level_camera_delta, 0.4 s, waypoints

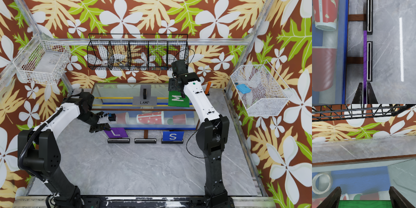R 128 660 668, 6 76 64, 100 0 -9, 73. L -252 758 454, 51 86 5, 0 5 -100, 4. Camera 895, 0 77 63, 100 0 0

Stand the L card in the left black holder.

R500499500500500500501 L502498492497502497496
